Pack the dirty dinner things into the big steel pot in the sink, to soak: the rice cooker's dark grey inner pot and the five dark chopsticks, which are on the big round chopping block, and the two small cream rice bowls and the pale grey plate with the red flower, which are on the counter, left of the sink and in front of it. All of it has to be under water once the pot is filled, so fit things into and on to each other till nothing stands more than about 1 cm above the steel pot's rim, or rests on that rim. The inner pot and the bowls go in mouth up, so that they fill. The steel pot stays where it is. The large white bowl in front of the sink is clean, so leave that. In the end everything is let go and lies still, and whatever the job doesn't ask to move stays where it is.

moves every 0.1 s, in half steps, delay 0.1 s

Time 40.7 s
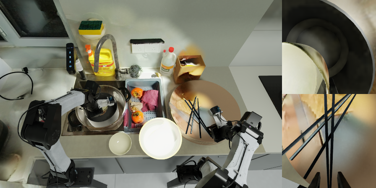C557 R586687324479584550592500539028 L441717358517598511540503409006

L522560501500508488495
L521560495500508488495
L518548488498508488495
L516536482495508489495
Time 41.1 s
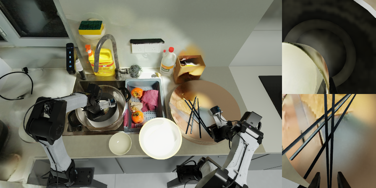C557 R586687324479584550592500539028 L441724360518597514540506409006

L518522484493508489525
L518518484493508489525
L517520480493508489519
L517520480491508489500
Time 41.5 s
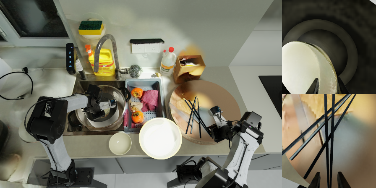C557 R586687324479584550592500539028 L442725360518597515540507409030

L515520480491506489500
L515520478491506491500
L515520476491506491500
L515520476491506491500
L513520478489506491500
L513522476489506491500
L513522476489506491500
L513522476489506491500
L513522476489506491500
L513522476489506491500
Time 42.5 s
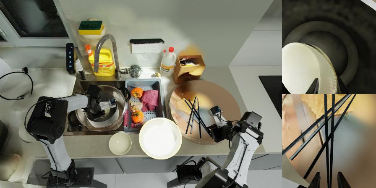C557 R586687324479584550592500539028 L442725361519597515540507408030

L511520477491506491500
L507516481493504493500
L502510486494502497500
L501506490
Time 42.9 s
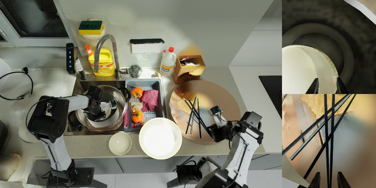C557 R586687324479584550592500539028 L444727359522597513538503407030

L499506490
L499506490
L499506490
L499508490
L499506490
L499506492
L499504492
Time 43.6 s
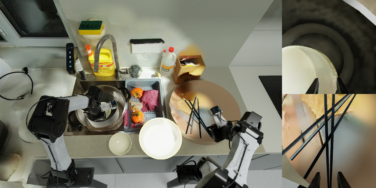C557 R586687324479584550592500539028 L444727359523597512538503407030

L499504492
L499504492
L499504492
L499504492
L499504492
L499504492
L497478494
L497450496
L498412502
L498374514
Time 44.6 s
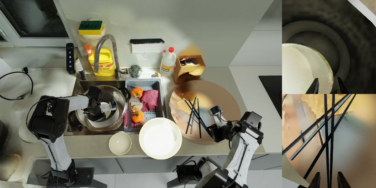C557 R586687324479584550592500539028 L443727356522597508537499407030

L499350522510500497500
L498346516508500497500
L509358475506502501500
L520366440506504503500
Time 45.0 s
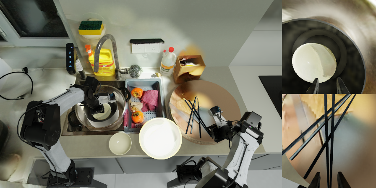C557 R586687324479584550592500539028 L444708360523597512537502407030

L538402392509504505500
L556436364515506506500
L560470349517502508500
L557484356519498509500
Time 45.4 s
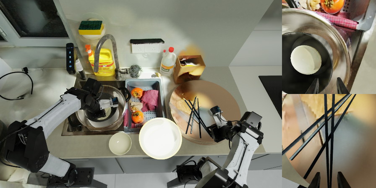C557 R586687324479584550592500539028 L453694342524596514528507404030

L557482374523494507505
L556480382528490506505
L557478384530486504500
L556480384530484504500
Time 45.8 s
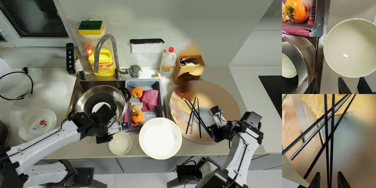C557 R586687324479584550592500539028 L465693315521596518517515403034

L550484394528480502500
L544488407528476500500
L530506458525472497500
L526520501521472495500
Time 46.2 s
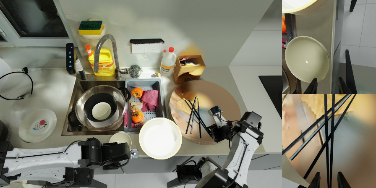C557 R586687324479584550592500539028 L475695292518595525508524403034

L518508531518472488500
L516496530516480488500
L515486524514486488500
L513482522512490487500
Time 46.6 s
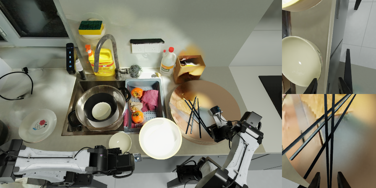C557 R586687324479584550592500539028 L476698291514594530515528405034

L514484520511490489500
L512484520511492489500
L512484520511492489500
L510484519511492491500
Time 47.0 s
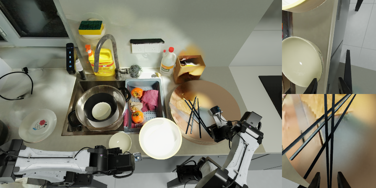C557 R586687324479584550592500539028 L477698291515594530517528405034

L510484519511492491500
L508484519511492491500
L508484519509492491500
L508484519509494491500
L508484517509494491500
L508486517509494491500
L510484517509494491500
L510484517509494491500
L510484517509494491500
L510484517509494491500
L508484517509494491500
L508486515509494491500
L506488513507494493500
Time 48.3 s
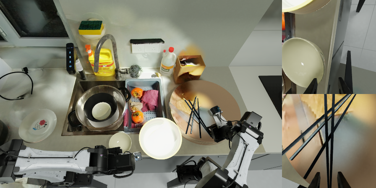C557 R586687324479584550592500539028 L477698292515593532518529406034

L505488511507496493500
L505490509505496495500
L503490508505496495500
L503490506505496495500
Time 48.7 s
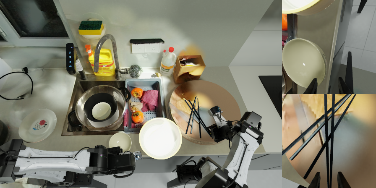C557 R586687324479584550592500539028 L477697293516593533519530407034

L503490506505496495500
L502506516505496495500
L501524524503498494500
L502538529
L509542527
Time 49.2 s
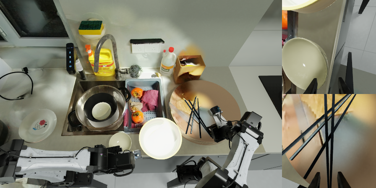C557 R586687324479584550592500539028 L476700295515593534521531407034

L521538521503504494500
L524538519503504494500
L522522513501504494500
L519510509501504494500
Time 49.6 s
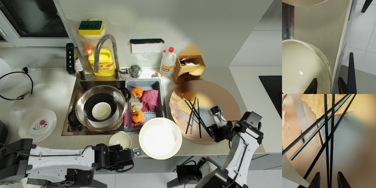C557 R586687324479584550592500539028 L476707298515593535521532408034

L516498502501504494466
L510498501501502496466
L506500501500502498486
L506498501
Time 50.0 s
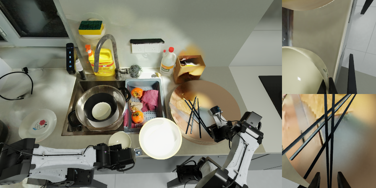C557 R586687324479584550592500539028 L478708299516592535521531407006

L506498501
L506498501
L503476504
L501454506
L499426508
L500398512503502494496
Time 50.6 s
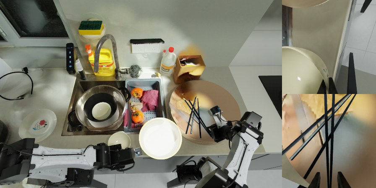C557 R586687324479584550592500539028 L477707298515593534520531407006

L500398512503502492496
L495414509
L489448505
L490470503
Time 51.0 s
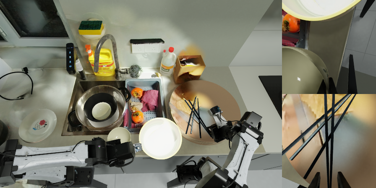C557 R586687324479584550592500539028 L478694300518592535522530407006

L496478503
L501476504
L507476507503500494496
L509474507505500495496
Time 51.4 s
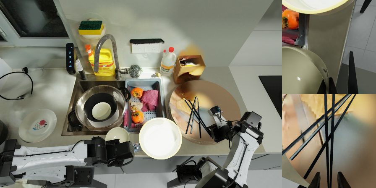C557 R586687324479584550592500539028 L476694300515593533520530407006

L509474507505500493496
L511474508505500493496
L511476508505500493496
L511476508505500493496
L511476508505500493496
L511476508505500493496
L511476508505500493496
L509476505505500495496
